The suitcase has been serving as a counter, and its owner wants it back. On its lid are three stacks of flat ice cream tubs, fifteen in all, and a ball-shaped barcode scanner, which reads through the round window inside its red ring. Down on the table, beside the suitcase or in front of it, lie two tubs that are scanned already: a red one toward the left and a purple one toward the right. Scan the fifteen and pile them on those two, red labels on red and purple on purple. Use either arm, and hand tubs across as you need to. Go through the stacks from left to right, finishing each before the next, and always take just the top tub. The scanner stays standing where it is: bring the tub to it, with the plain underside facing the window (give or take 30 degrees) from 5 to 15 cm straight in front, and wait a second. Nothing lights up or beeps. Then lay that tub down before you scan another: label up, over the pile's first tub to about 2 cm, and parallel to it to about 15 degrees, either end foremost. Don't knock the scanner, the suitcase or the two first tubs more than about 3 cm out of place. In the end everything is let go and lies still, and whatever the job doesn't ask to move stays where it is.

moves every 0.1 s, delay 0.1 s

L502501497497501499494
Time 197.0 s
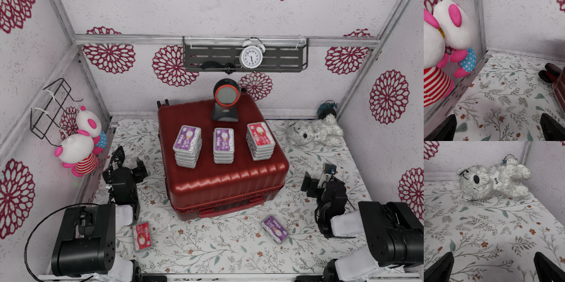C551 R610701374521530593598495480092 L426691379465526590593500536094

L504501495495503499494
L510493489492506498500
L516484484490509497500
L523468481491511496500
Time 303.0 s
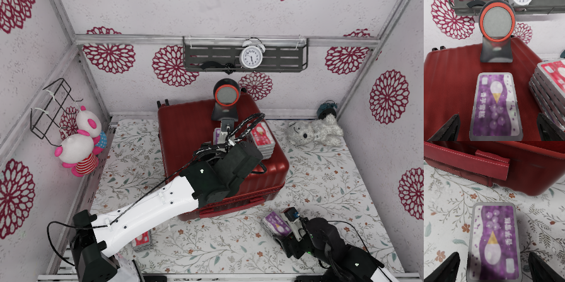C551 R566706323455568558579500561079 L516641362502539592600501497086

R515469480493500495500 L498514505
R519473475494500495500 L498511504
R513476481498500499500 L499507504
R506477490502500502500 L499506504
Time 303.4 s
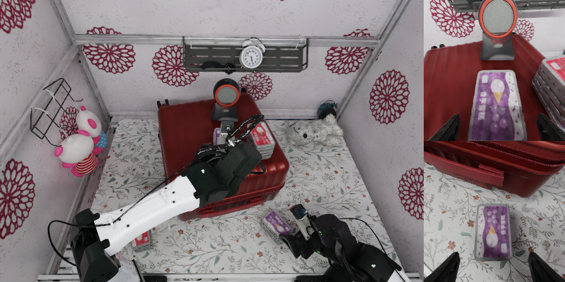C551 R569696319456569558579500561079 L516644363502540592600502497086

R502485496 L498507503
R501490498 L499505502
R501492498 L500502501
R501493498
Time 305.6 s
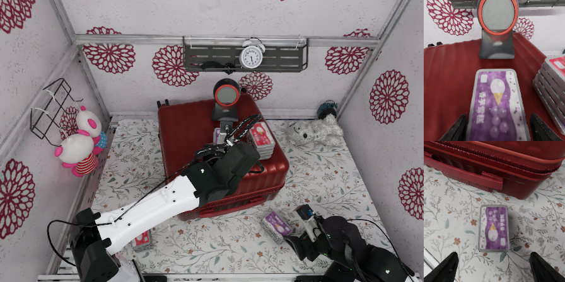C551 R570690318456568559579499561084 L516646364503541591600500497065

R480458519515480490500 L499500499500500501491
R473444525519474487500 L499500500500500501491
R469437529521470485500 L499500500500500500491
R468435530522468485500 L498496498499500502490
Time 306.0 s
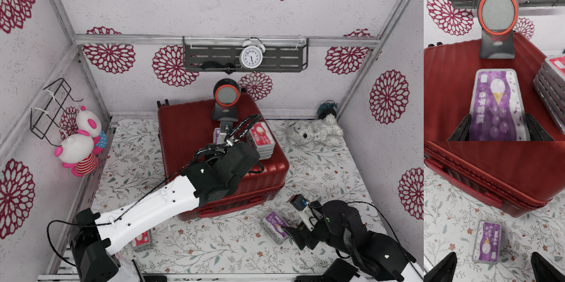C551 R565677324454566559568483571085 L516646364503541591600501497060

R469437530522468485500 L497493497498499503490
R470439529522468485500 L501476501501506507490
R469440529522467485500 L507461505506513510490
R470443529522466486500 L514448512515522513490
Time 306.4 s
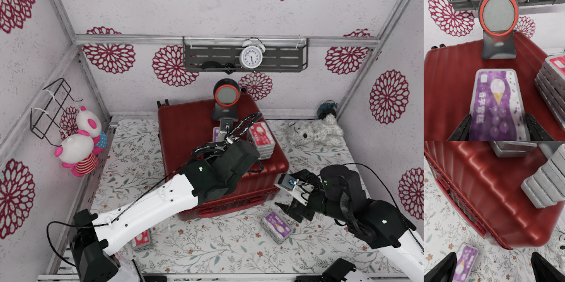C551 R556655336448561559543459581085 L515643364503542591600506494060

R471447529522466486500 L518441516523529514490
R472452529522466486500 L518442515529534515490
R471453528523465487500 L518448513533537518490
R472456530525464488500 L519460510533538520490
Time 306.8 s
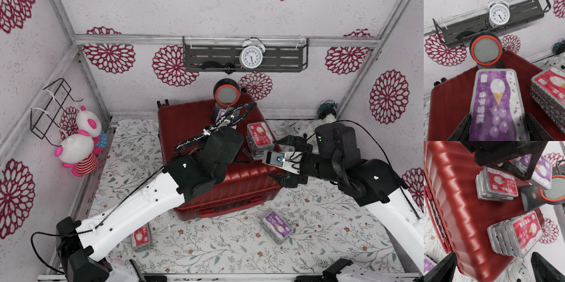C551 R546637350439556556513437577085 L515631368519529594593524474060

R472462532526464488500 L520466507534538521490
R473474536526465488500 L519472503534538520490
R472482538527467489500 L518475500535538519490
R477494535522472491500 L516476497536537517490
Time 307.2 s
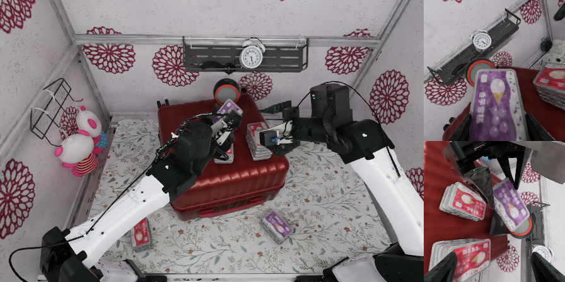C551 R537622365428549550484419556085 L515628373543515589573553456060

R482500530517478493500 L515478495536537516490
R490501521510486496500 L513481493536536515490
R495501514504492499500 L512483492535534514490
R499502505501495500500 L511491496529528512490
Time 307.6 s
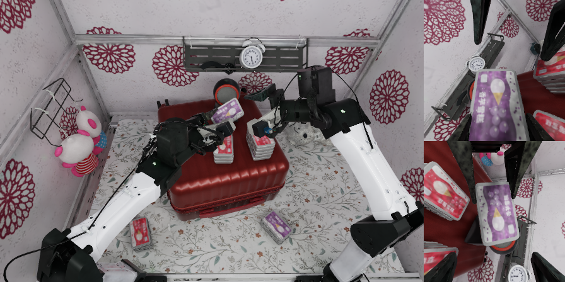C551 R532621377423546545470413538085 L513627376565503576547576456060

R500503500499497500500 L510500500522523510490
R500505498498497500500 L507506504512515506490
R500505498498497500500 L502507507505508503490
R500505498498497500500 L503503504502505500490
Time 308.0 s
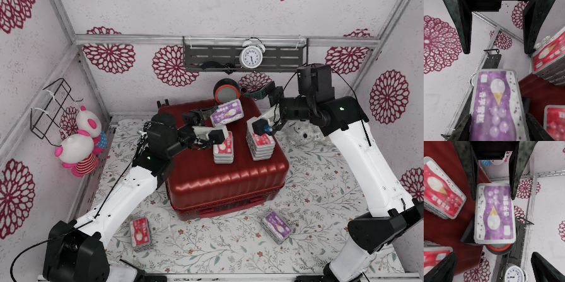C551 R531621378423545545470412536085 L513628378577499564532587463060

R500505498498497500500 L505501502502504499490
R500505499498498500500 L506500501502504499490
R500504500 L506500501502504499490
R500503500 L506500501502503499490
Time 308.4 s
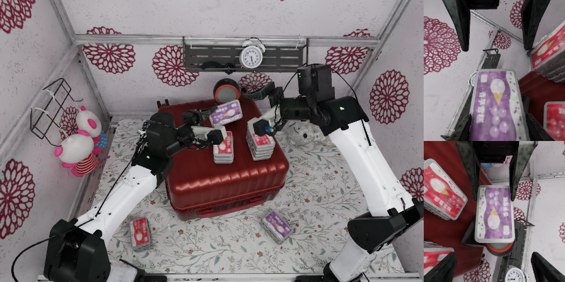C551 R531621378422545543469412536085 L512628378577500563530588463060

L506500501501503499490
L505500501501503499490
L504499500
L502497499
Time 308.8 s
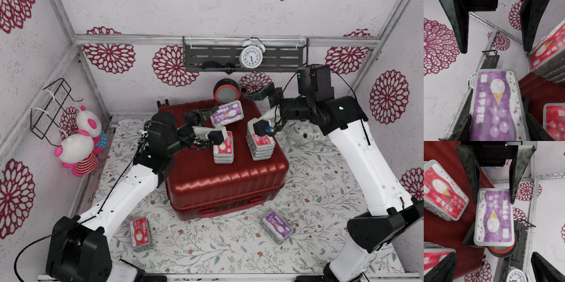C551 R531622378422546542469412537085 L513629379579499562530588463060

L501496499
L500497500
L500498500
hold
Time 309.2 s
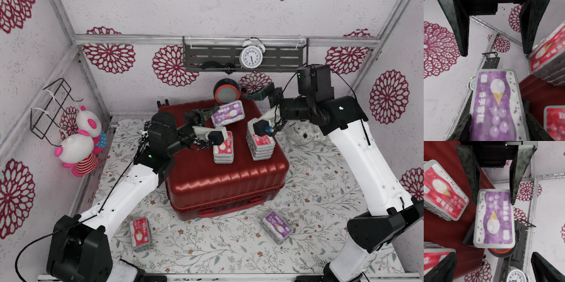C551 R531622378422546542469412537085 L514629378579498561530588463060

hold
hold
hold
hold
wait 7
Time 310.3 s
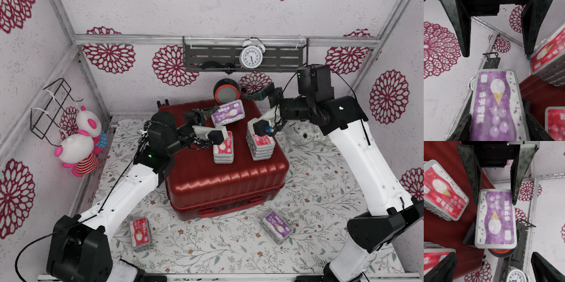C551 R531622378422546542469412537085 L514628378579498561530588464060

hold
R494500505501501501500
R487500509502502502500
R481503511502502502500
R477507513
R478511510
R482512508499501500500
